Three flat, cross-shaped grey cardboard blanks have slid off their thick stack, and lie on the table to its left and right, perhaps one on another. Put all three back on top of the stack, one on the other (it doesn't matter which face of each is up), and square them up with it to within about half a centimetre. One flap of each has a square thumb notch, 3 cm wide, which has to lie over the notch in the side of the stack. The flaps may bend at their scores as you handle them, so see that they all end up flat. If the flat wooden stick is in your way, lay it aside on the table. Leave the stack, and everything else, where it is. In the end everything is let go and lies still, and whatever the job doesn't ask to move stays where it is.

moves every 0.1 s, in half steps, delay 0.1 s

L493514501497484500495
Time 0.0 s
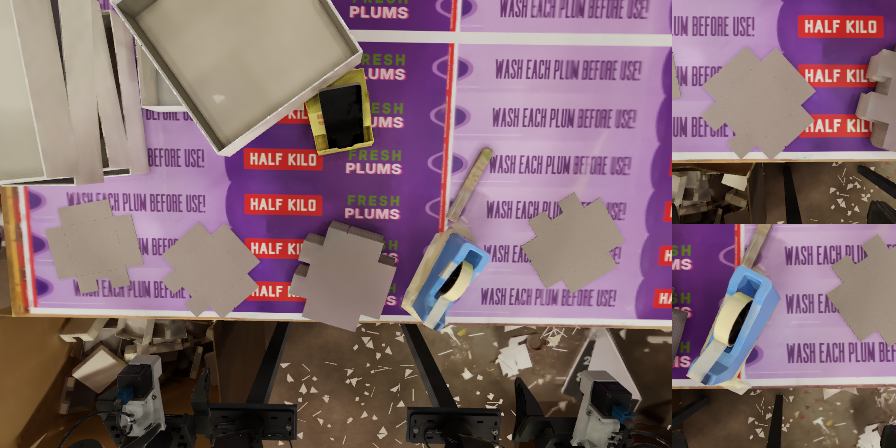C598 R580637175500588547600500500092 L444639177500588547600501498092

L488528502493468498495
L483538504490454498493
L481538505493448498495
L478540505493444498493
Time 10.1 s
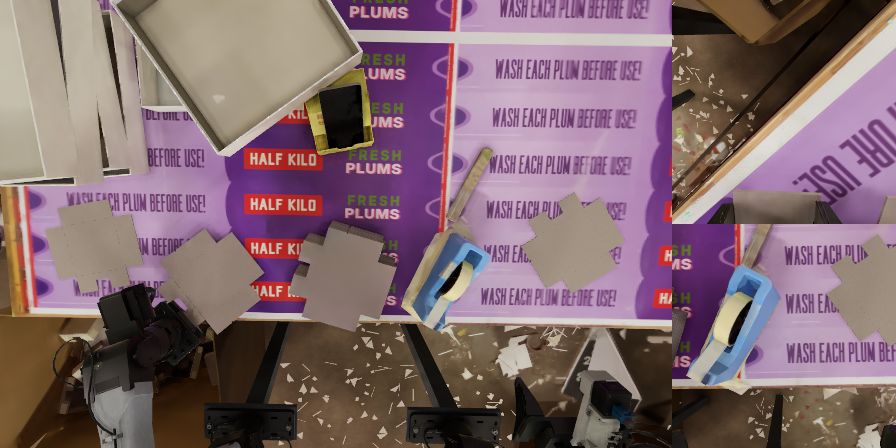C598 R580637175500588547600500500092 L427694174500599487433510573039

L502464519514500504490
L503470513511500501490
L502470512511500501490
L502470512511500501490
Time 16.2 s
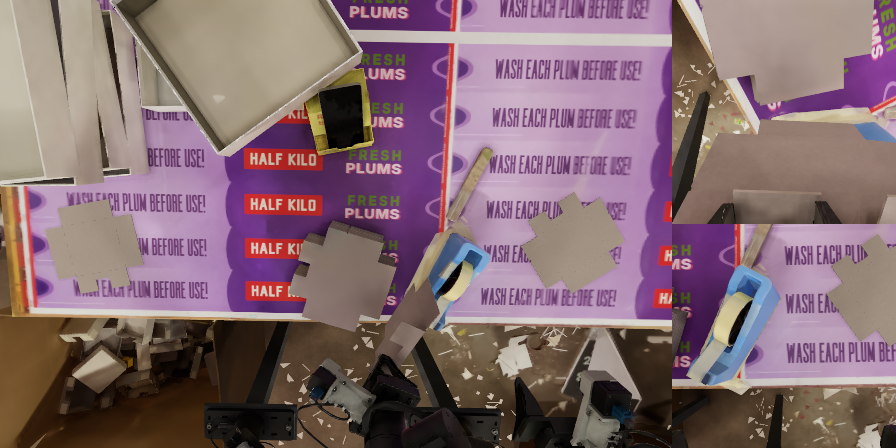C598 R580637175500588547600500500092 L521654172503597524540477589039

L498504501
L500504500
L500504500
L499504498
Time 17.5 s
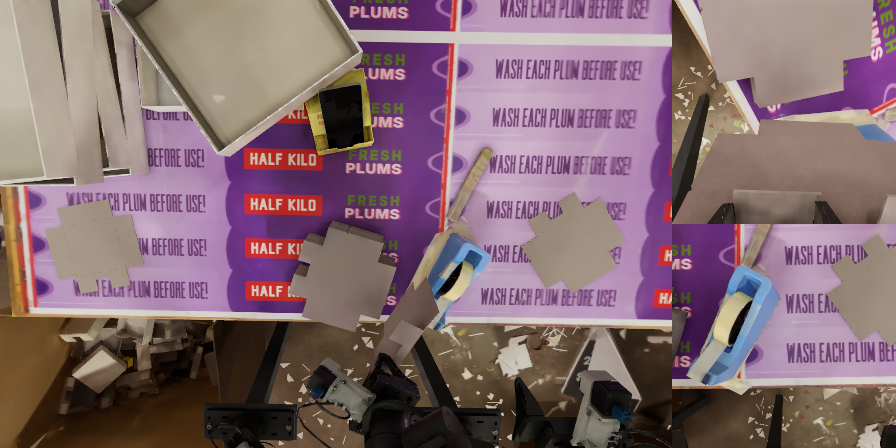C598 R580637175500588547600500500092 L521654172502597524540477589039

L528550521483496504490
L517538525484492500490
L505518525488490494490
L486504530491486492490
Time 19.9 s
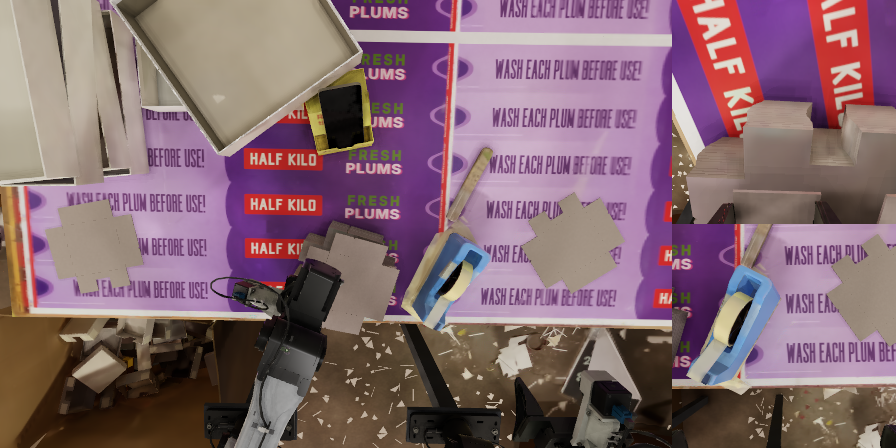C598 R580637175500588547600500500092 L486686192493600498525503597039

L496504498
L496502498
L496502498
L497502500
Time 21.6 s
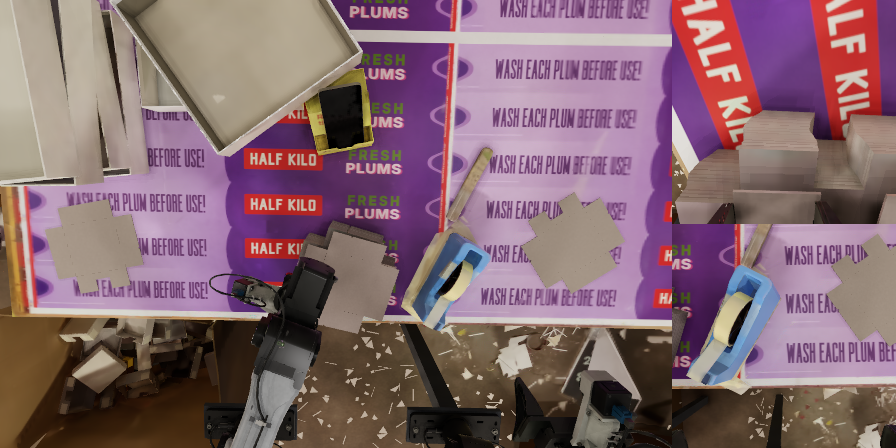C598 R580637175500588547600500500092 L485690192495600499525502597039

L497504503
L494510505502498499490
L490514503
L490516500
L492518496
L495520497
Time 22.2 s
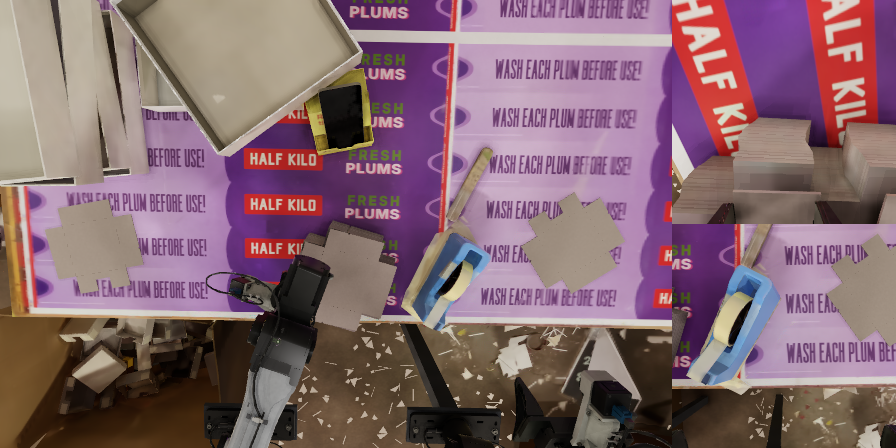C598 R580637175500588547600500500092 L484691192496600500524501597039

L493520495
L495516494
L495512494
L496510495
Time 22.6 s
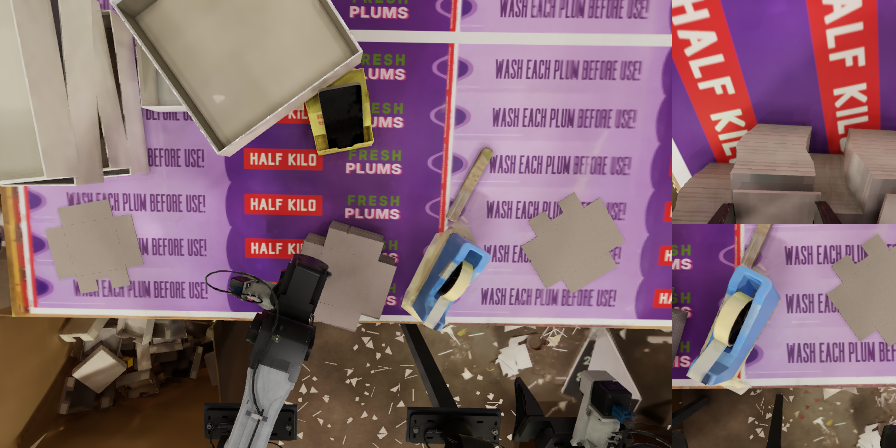C598 R580637175500588547600500500092 L483693193496600500524501597039

L496510495
L498508494
L498508494
L497506497
L499504498
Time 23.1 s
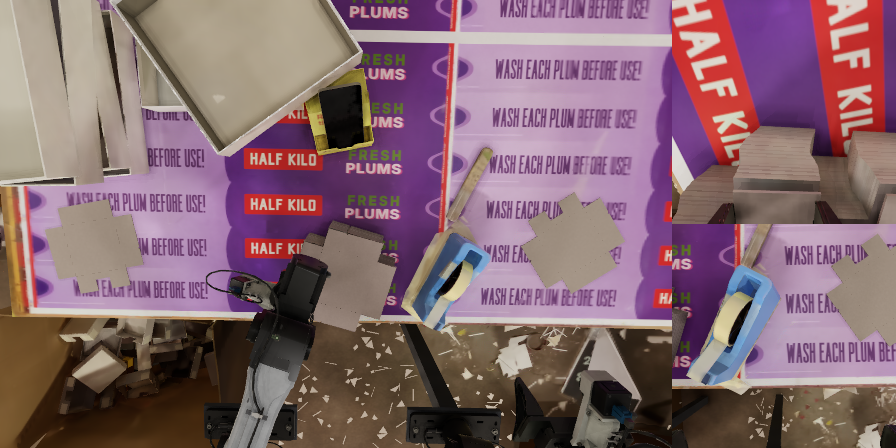C598 R580637175500588547600500500092 L483693192496600499524502597039

hold
hold
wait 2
L500502500498498501517
L500502500498498501517
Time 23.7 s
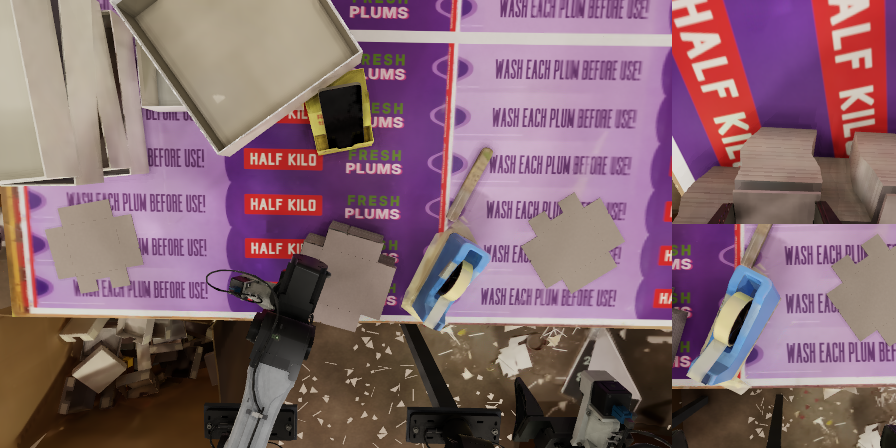C598 R580637175500588547600500500092 L483694192496600499524502597041

L500502500500498500512
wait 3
L498494501
L497488503
L497456503
L498426507
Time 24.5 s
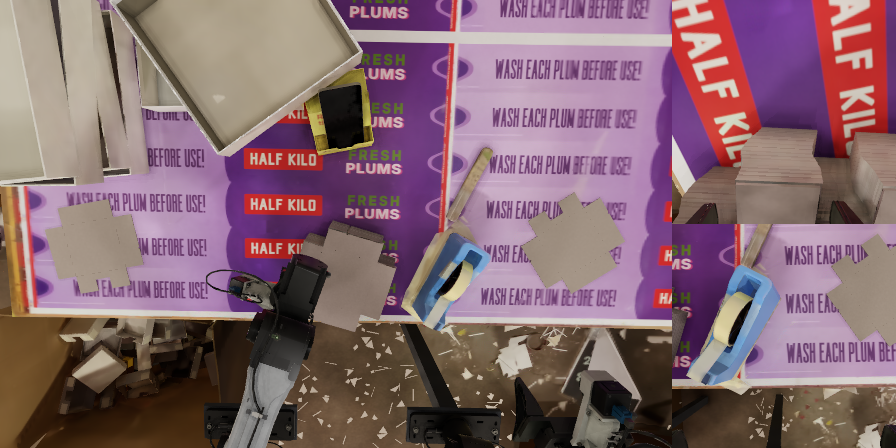C598 R580637175500588547600500500092 L483693191495600498524503597056

L504432517506500498500
L505454522510500497500
L503478513506500498500
L502482509
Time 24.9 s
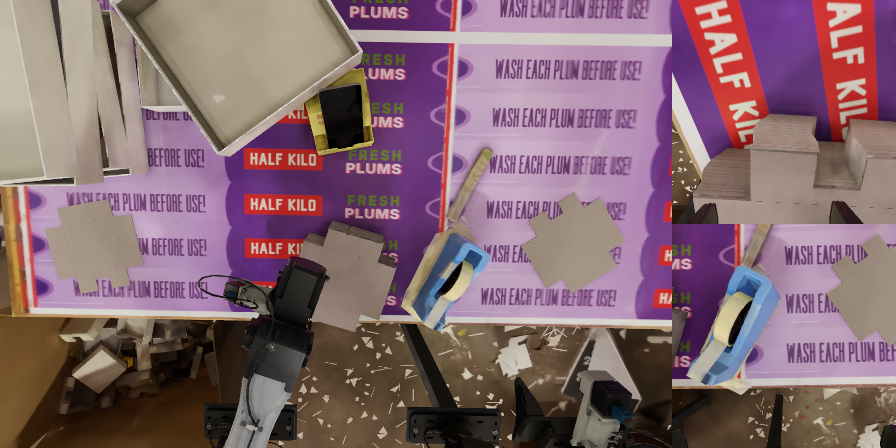C598 R580637175500588547600500500092 L482687191495600497524504597056

L503482510
L503482510
L502486509
L499492506
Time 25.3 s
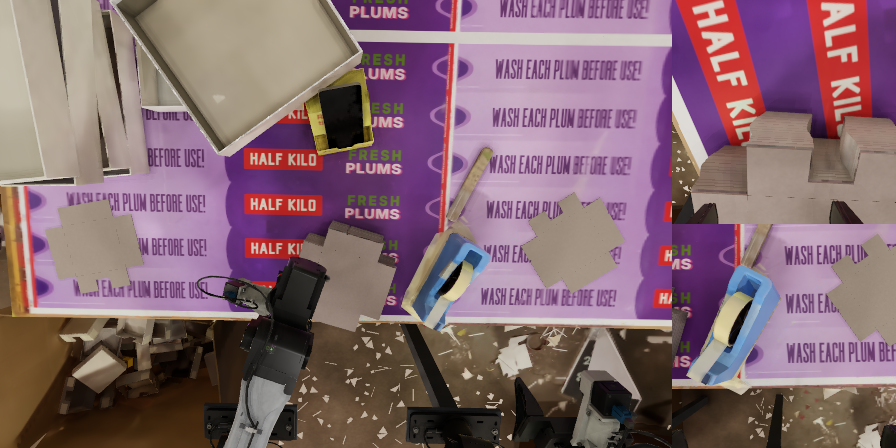C598 R580637175500588547600500500092 L483685192495600498524503597056

L500494503
L501496502
hold
hold
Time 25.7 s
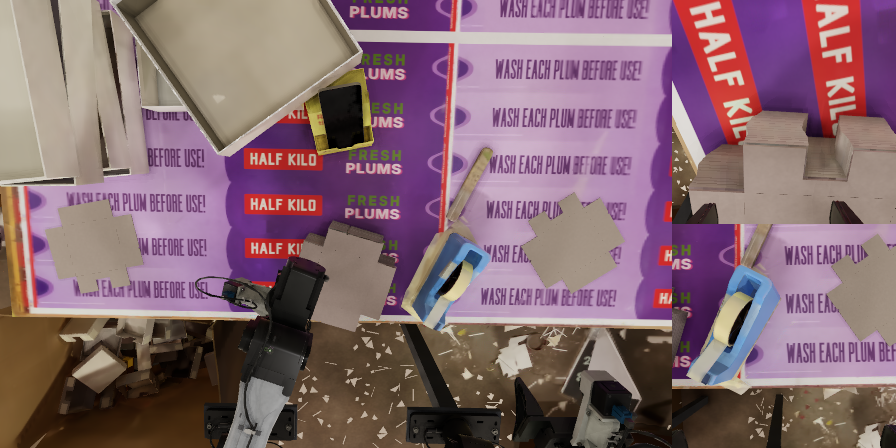C598 R580637175500588547600500500092 L483685193496600499523502597056

hold
L470504498500510500500
L442508498501520502500
L417514493500528503500
L410520488497534503500
L411526485495538504500
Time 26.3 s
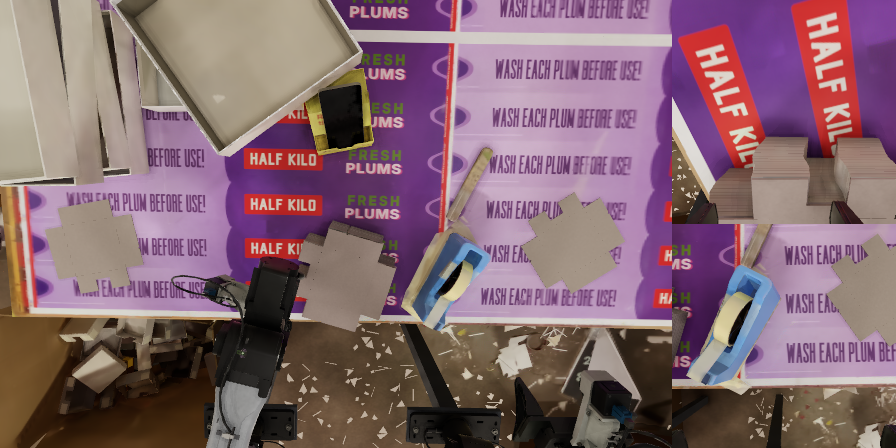C598 R580637175500588547600500500092 L473684194496600501529500596056

L413528485495542504500
L415528484497542505500
L415528484497544505500
L414526482497544505500
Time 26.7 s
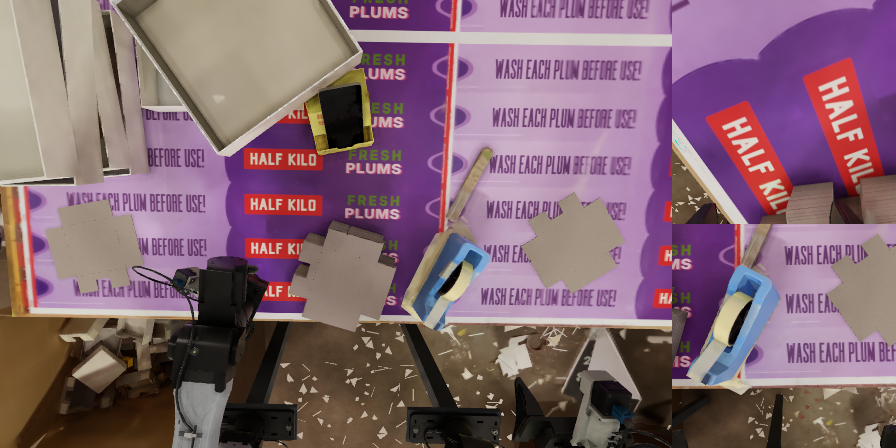C598 R580637175500588547600500500092 L459686193496600503543499590056

L412528484495544504500
L415528484495544504500
L415528484495544504500
L419530483495544504500
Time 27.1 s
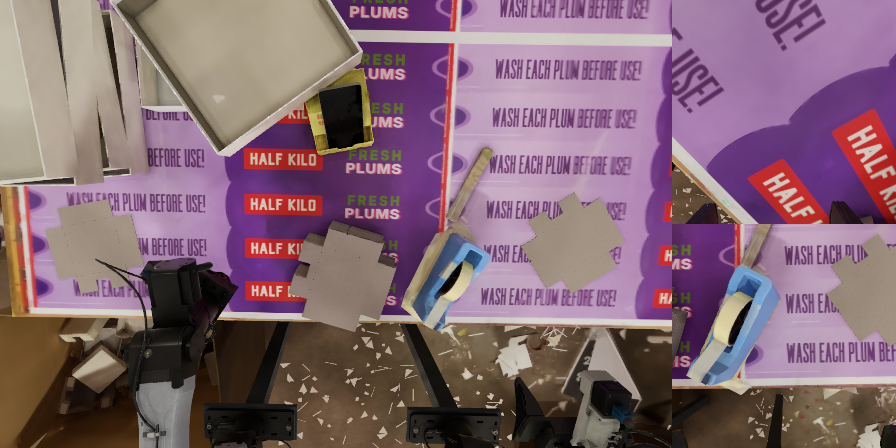C598 R580637175500588547600500500092 L443688193496600504558499582056

L419530483494544502500
L421534482494544502500
L422536486493544501500
L423542488492544499500
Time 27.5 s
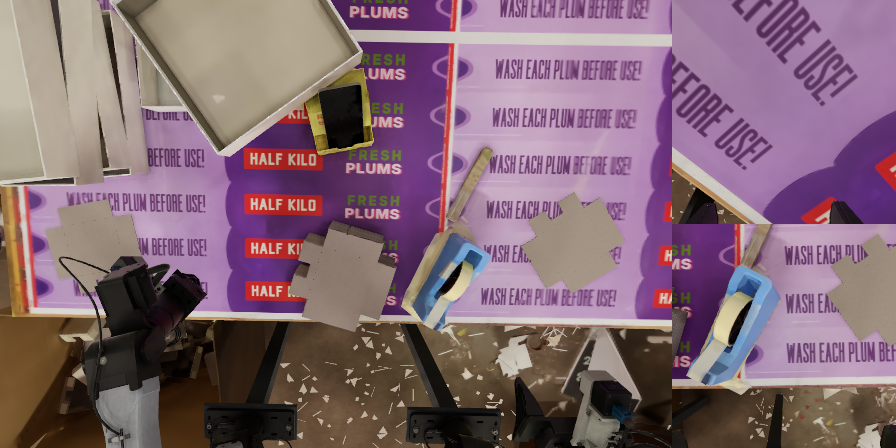C598 R580637175500588547600500500092 L428689192494600507570499571056

L423546490492544499500
L422542499493544498500
L420536503497544497500
L420534506499544498500
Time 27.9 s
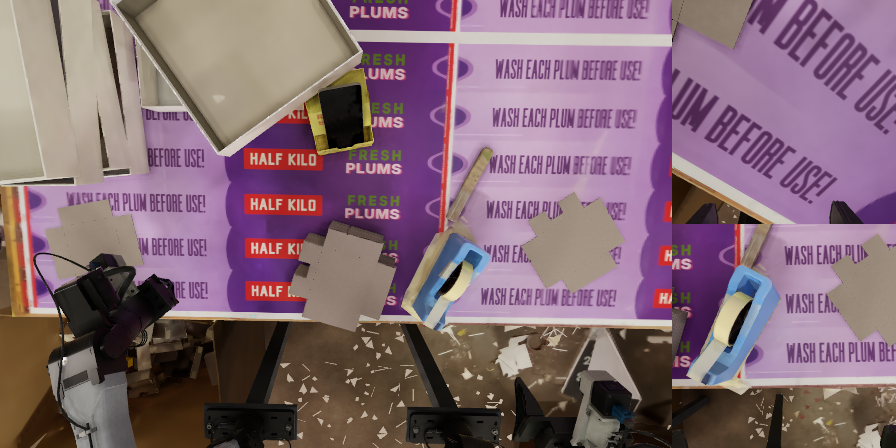C598 R580637175500588547600500500092 L414692189494600506581502558056

L421536505499544498500
L424536505499542498500
L431534507497540497500
L452532508497532497500
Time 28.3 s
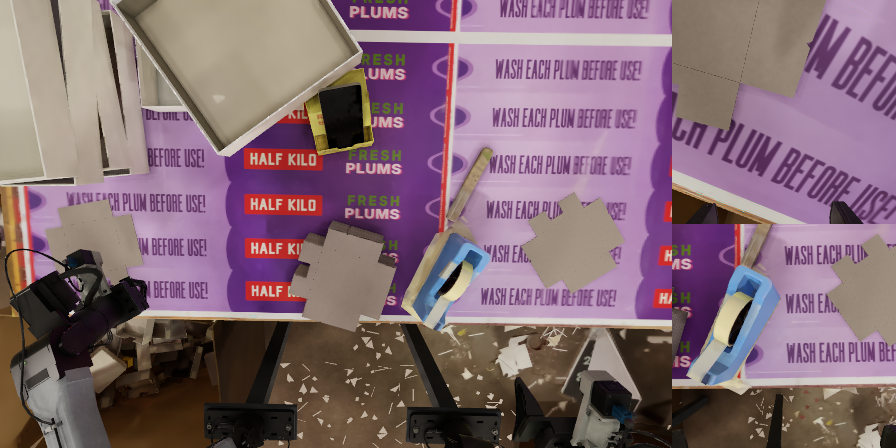C598 R580637175500588547600500500092 L399694189494600507590502543056

L462532507497528497500
L470532504496524498500
L470532504496522498500
L473532501496518498500
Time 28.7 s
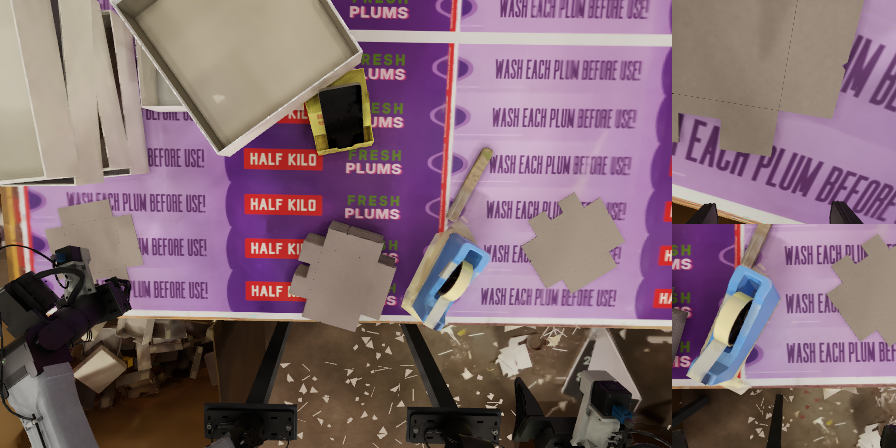C598 R580637175500588547600500500092 L392695189493599508595504532056

L477532503496516498500
L481530502496512498500
L481530502496510498500
L481530502496510498500
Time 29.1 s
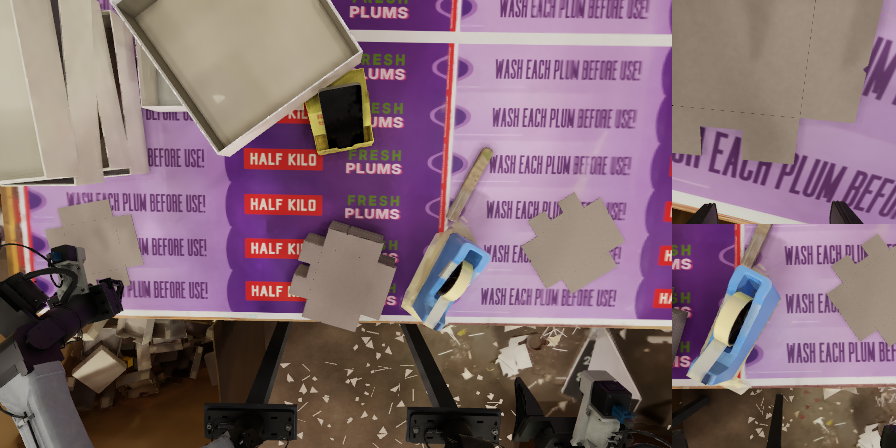C598 R580637175500588547600500500092 L388696189492599509596505526056

L480532501496510498500
L484532500496508498500
L490530500495506497500
L495528504496504498500
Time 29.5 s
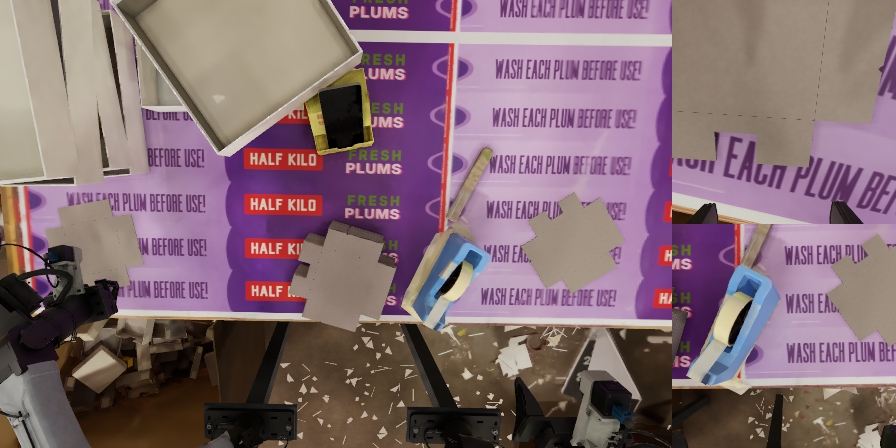C598 R580637175500588547600500500092 L386696189492599509597506523056

L495528504
L498530501496502495500
L498530501496502495500
L498524501
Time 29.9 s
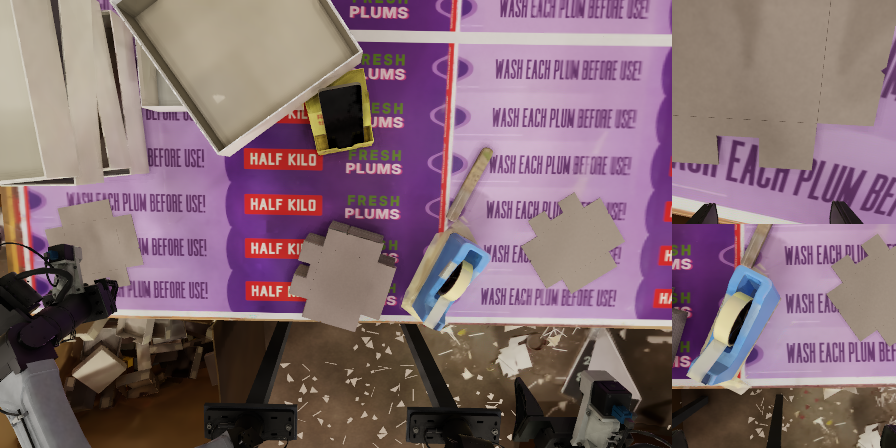C598 R580637175500588547600500500092 L385697189492599508597506522056

L498514501
L500504503
hold
hold
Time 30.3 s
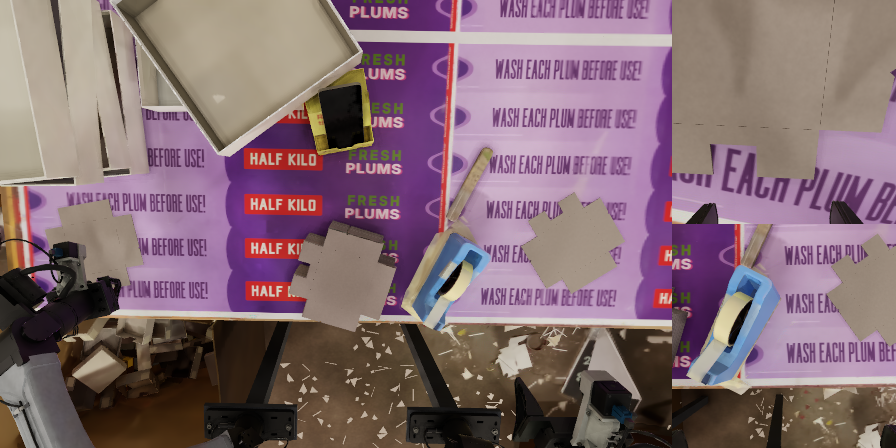C598 R580637175500588547600500500092 L385700189494600507598505521056

hold
L502520499496500495500
L503536497492500493500
L505546496491500492500
L505534493492500493500
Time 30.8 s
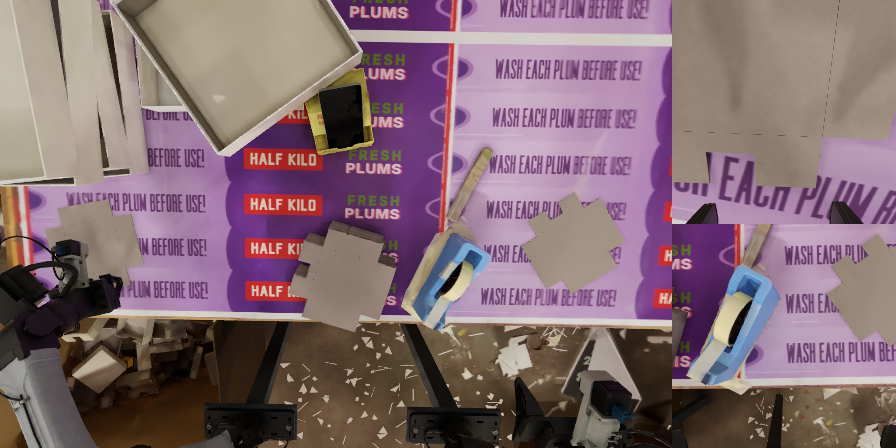C598 R580637175500588547600500500092 L385703189495600505598504521056

L505524496493500495500
L503518497
L505520496496500495500
L505522493493500495500
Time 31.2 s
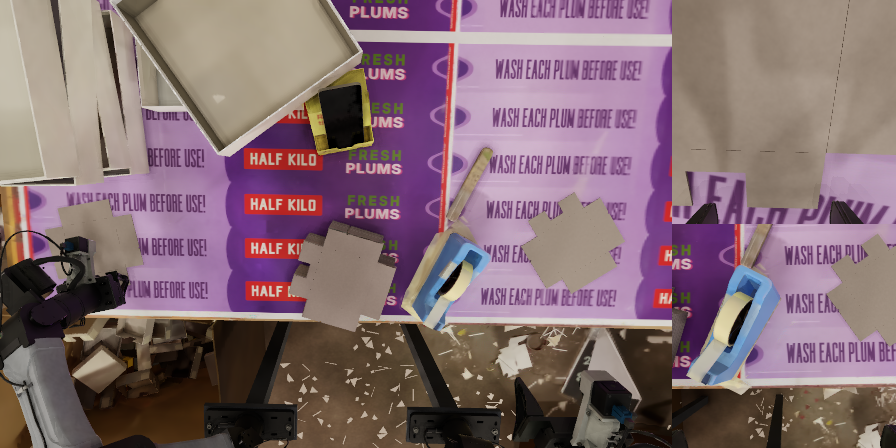C598 R580637175500588547600500500092 L385707189498600502598502521056

L503518495496500495500
L505516496496500495500
L506514495
L506516495496502495500
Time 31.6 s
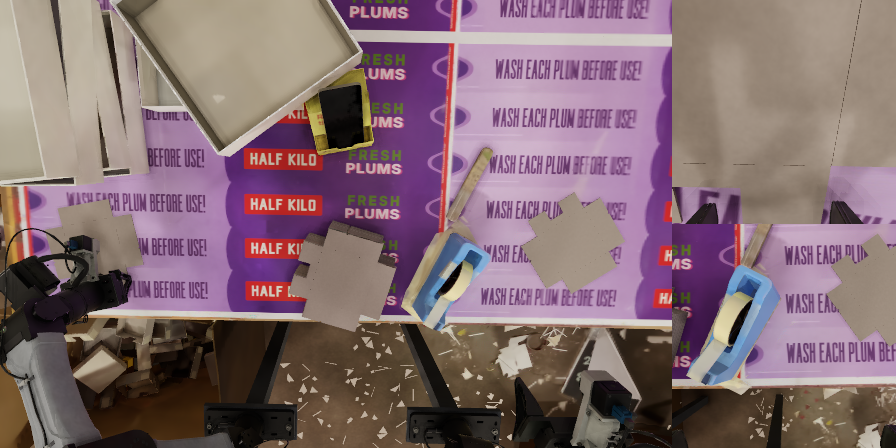C598 R580637175500588547600500500092 L385710188499600500598501521056

L508516494496502495500
L506512495
L506510495
L506510495
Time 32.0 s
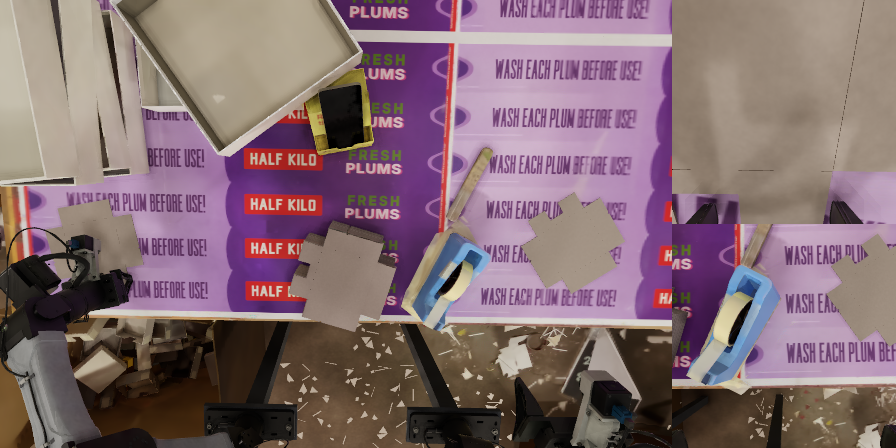C598 R580637175500588547600500500092 L385711188500600500598500520056

L506510495
L506510495
L506510495
L506510495
L506510495
L506510495
L506510495
L506508495
L505508496
L505508496
L505508496
L505508496
L505508496
L505508496
L505508496
L505510496497500497493
L507514497497500497493
L507512497497500497483
L509512495497500497483
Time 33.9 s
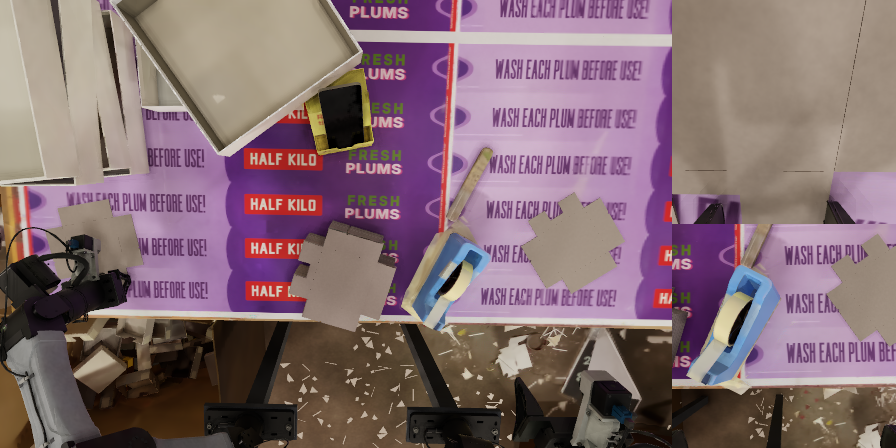C598 R580637175500588547600500500092 L385711188500600499598500520046

L509510495497500497483
L507508497497500497484
L509508495497500497492
L507508497497500497492
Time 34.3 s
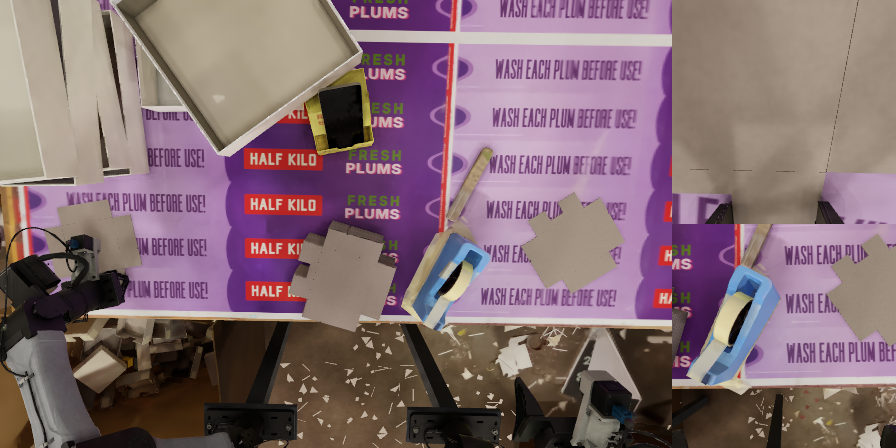C598 R580637175500588547600500500092 L385711188500600499598500520041

L507496497497500497492
L506482498
L506450498
L504418499
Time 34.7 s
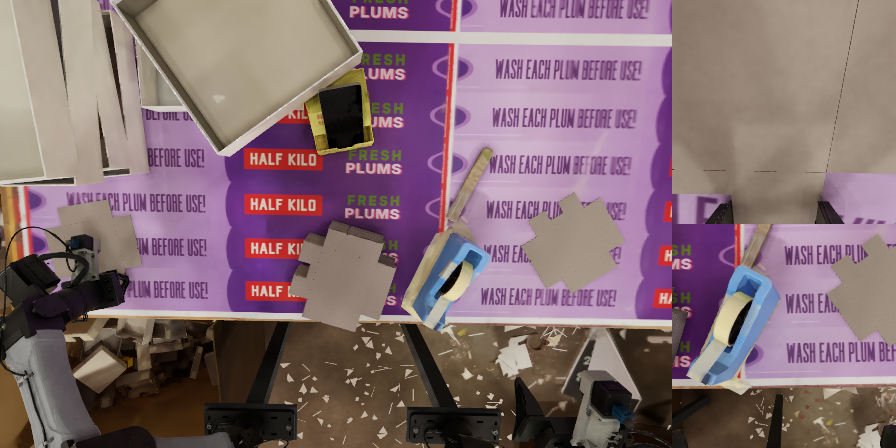C598 R580637175500588547600500500092 L386710188502600497598499520041

L496424508504500505490
L486440521512500511490
L487456519512498511490
L490460516510500510490
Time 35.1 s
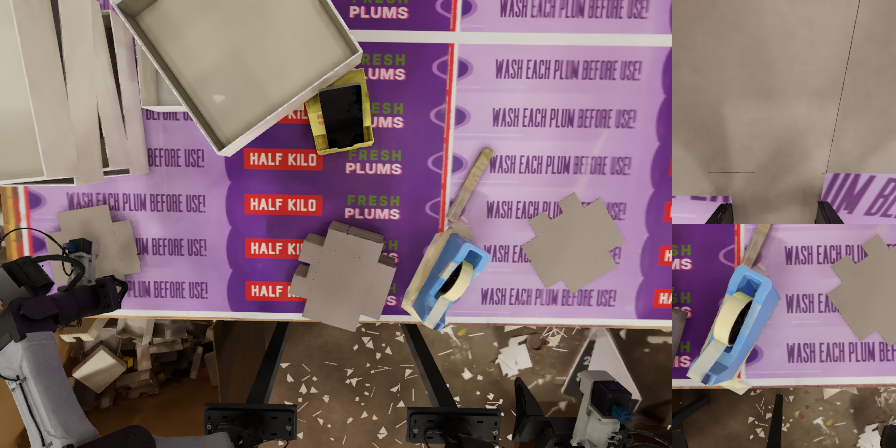C598 R580637175500588547600500500092 L387706186505600494598496520041

L491460515510500510490
L491460515510500510490
L492460512509500508490
L492460512509500508490
L493464511509500508490
L496472508505500506490
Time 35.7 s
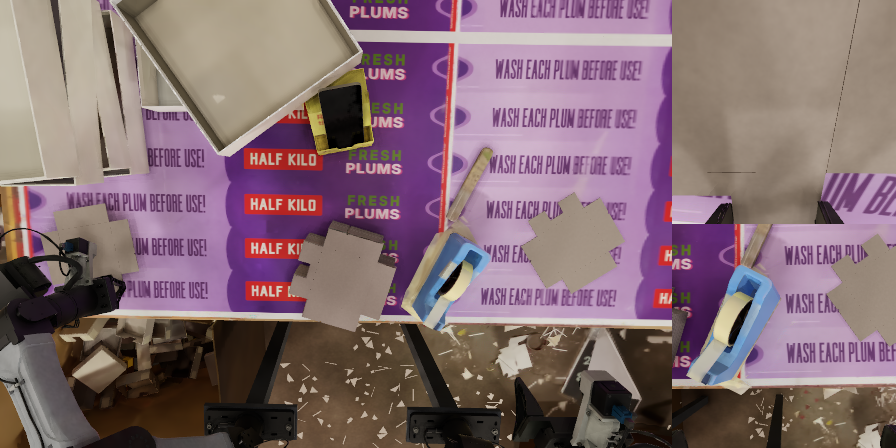C598 R580637175500588547600500500092 L387704187504600496598497520041

L498486504
hold
L500506497
L502506496
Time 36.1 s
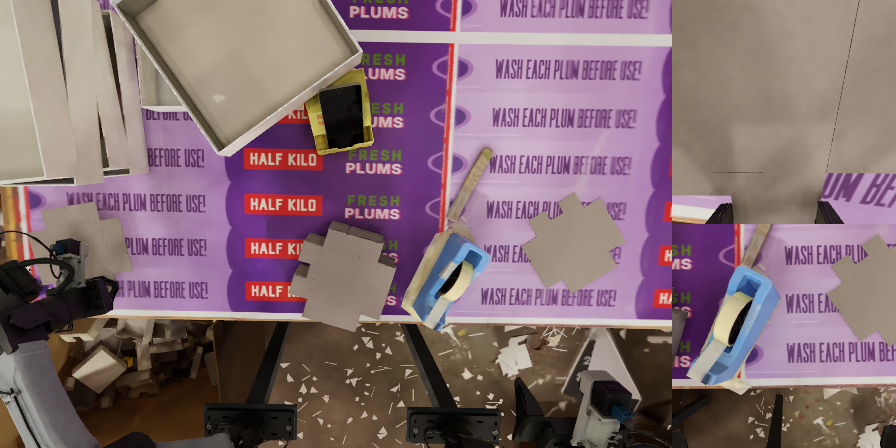C598 R580637175500588547600500500092 L386700188501600499598499520041

L502506496
L502508496
L500506497
L500506497
L500506497
L502506499
L502506499
L529498497500516500490
L556490496500534500490
L581482491500548500490
L587468499504558502490
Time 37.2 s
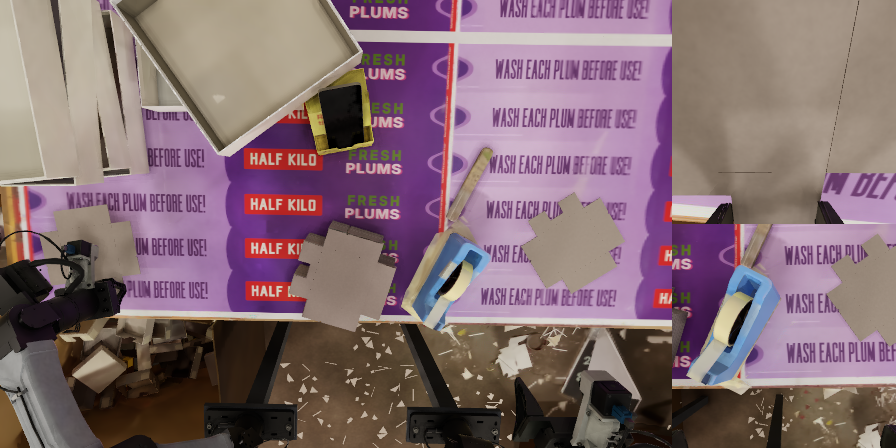C598 R580637175500588547600500500092 L391701187502600496599498514041

L584464499504560502490
L583468494503560500490
L583474492503560500490
L583476492503560500490
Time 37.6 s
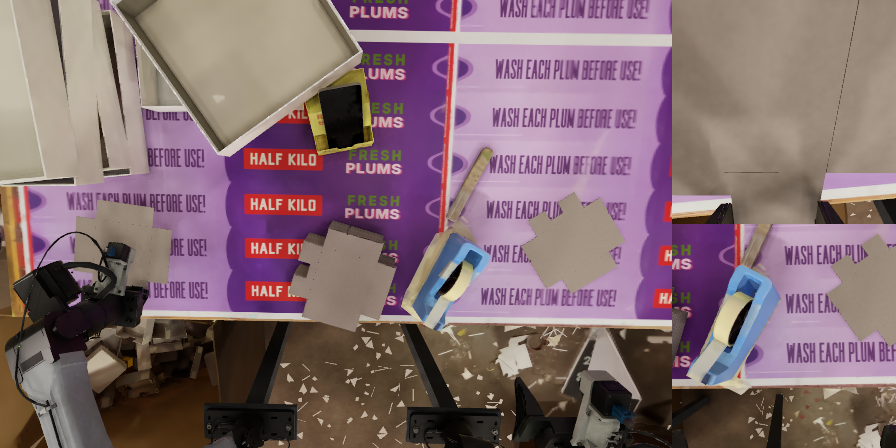C598 R580637175500588547600500500092 L404695187501600497599498485041

L583476494503562500490
L584476496503562500490
L585478493502560499490
L585478493500560500490
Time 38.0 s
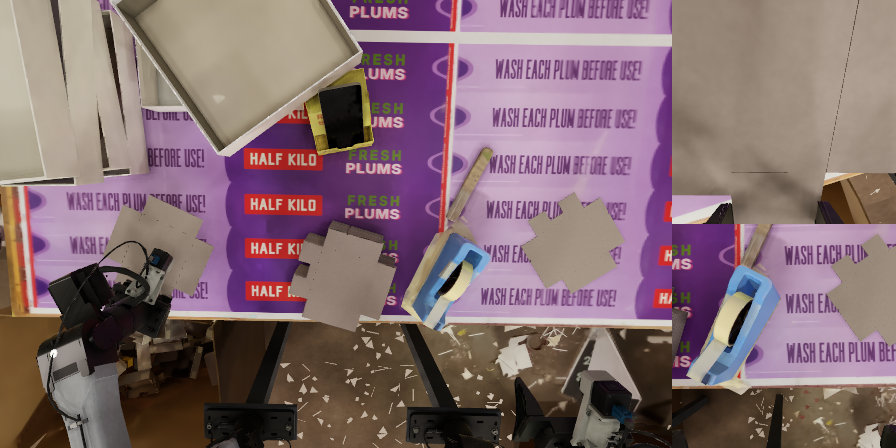C598 R580637175500588547600500500092 L416692187500600498592499460041

L585480493499560498490
L586480492499560498490
L585484490499560498490
L583484492499558498490
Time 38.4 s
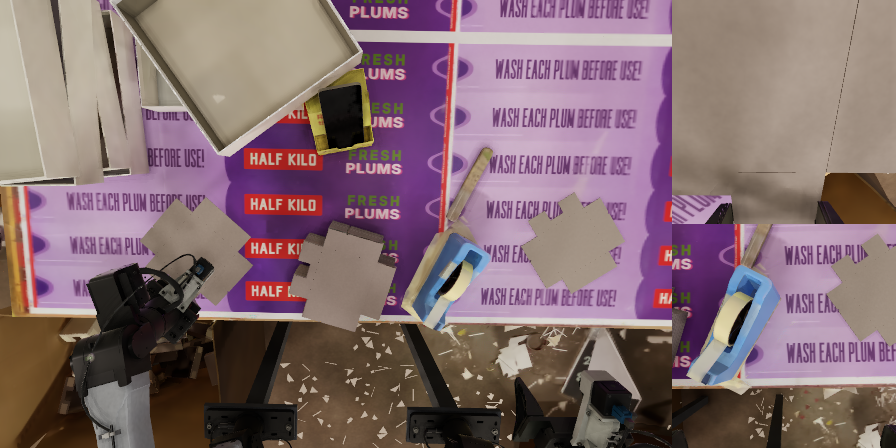C598 R580637175500588547600500500092 L431687188499600499573500432041

L585488493499558498490
L583490494499558498490
L583492494499558498490
L581494496500558497490
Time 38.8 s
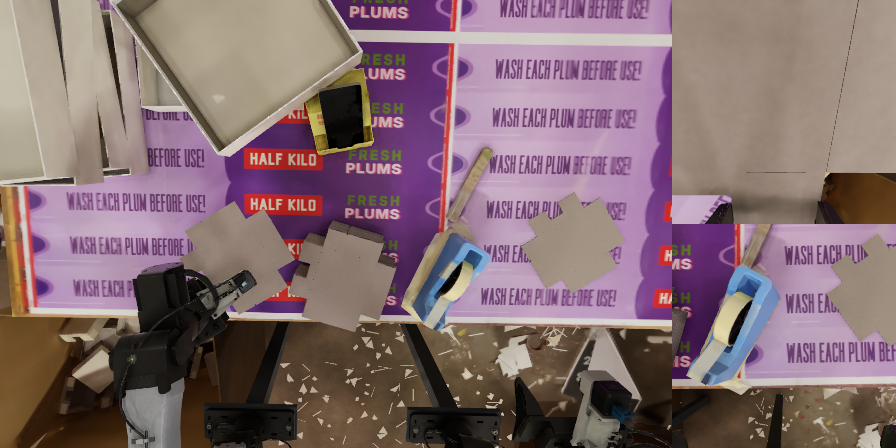C598 R580637175500588547600500500092 L445685189499600499550499414041

L582494500500558497490
L582492500500560497490
L583490504502560499490
L583490513503558497490
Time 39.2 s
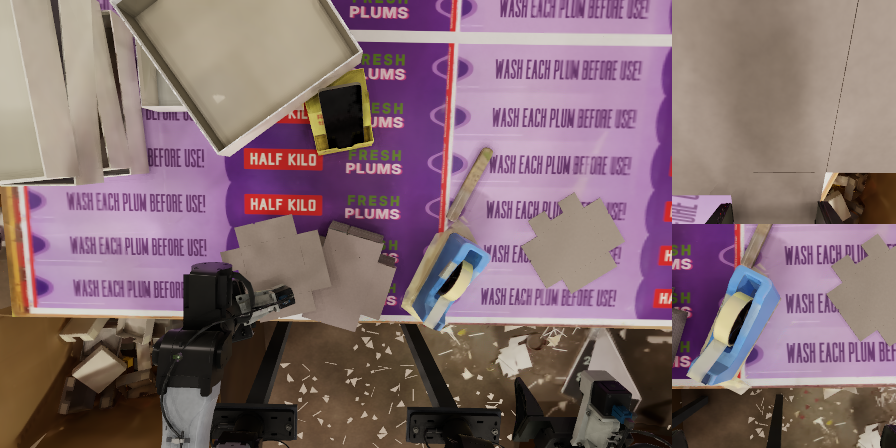C598 R580637175500588547600500500092 L458685188499600498523498403041

L582492516503558497490
L577500515499554498490
L554508510496540498490
L545516508496534498490
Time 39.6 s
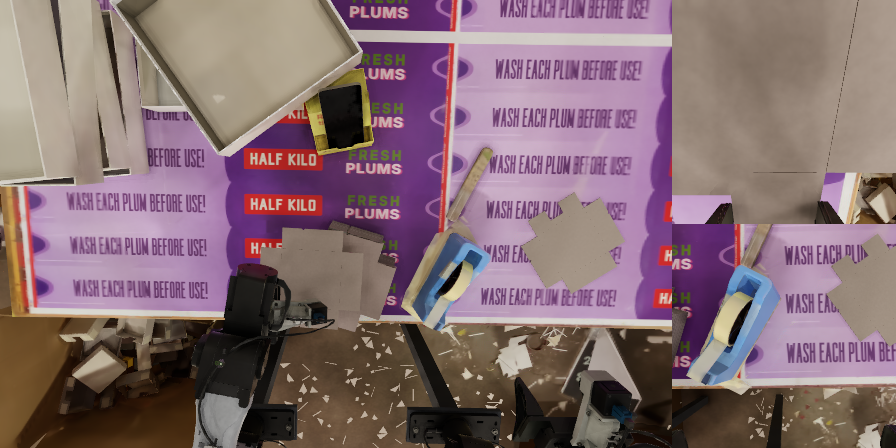C598 R580637175500588547600500500092 L471682190499600501495501400041

L541518506496530498490
L543518506496530498490
L535516505496524498490
L527518504497518497490
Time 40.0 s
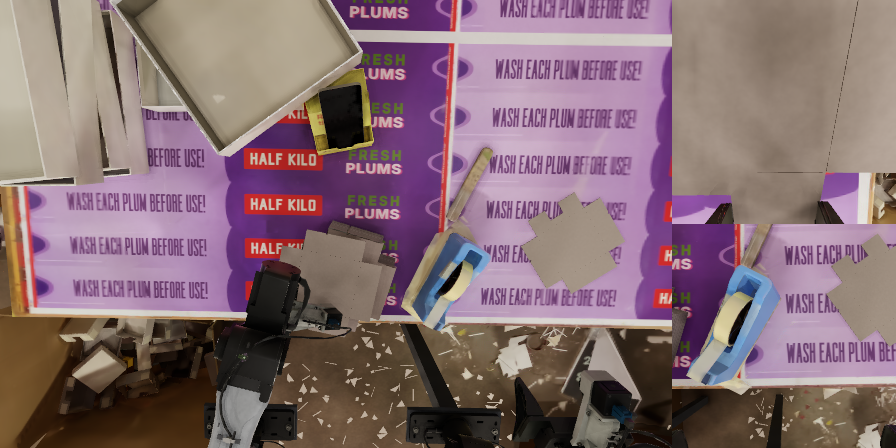C598 R580637175500588547600500500092 L477684191499600500482499402041

L522520505499512498490
L521524504497510497490
L520530502496510498490
L519534498494510499490
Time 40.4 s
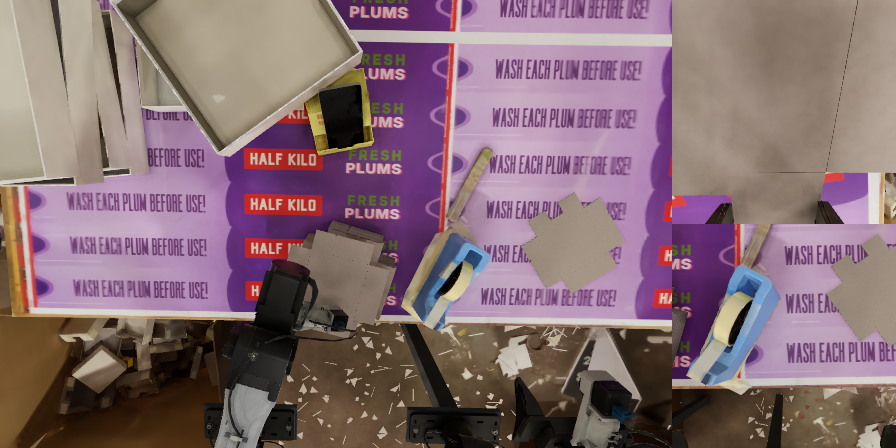C598 R580637175500588547600500500092 L479684192499600501477501403041

L518536493494510499490
L515534490492510499490
L508532488490508500490
L506530488490506500490
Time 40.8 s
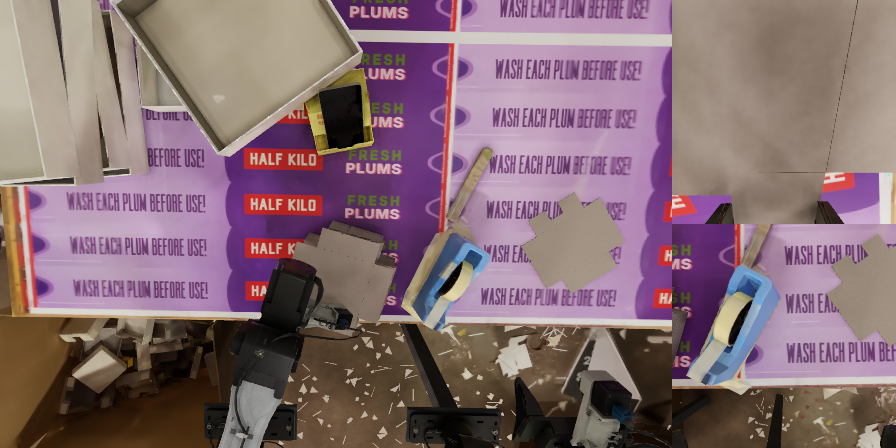C598 R580637175500588547600500500092 L481685193500600502475502403041

L506528488492506499490
L506528488492506499490
L506528488492506499490
L507522489493504501490
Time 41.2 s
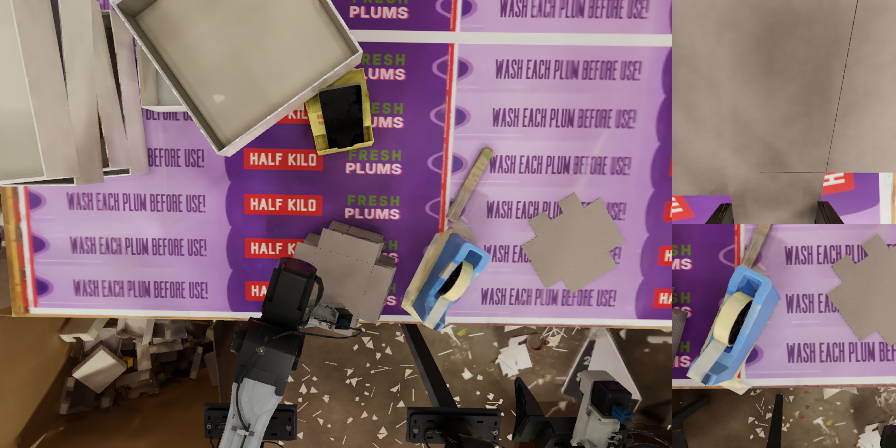C598 R580637175500588547600500500092 L481687192499600501474501403041

L508514494
L505506496
hold
hold
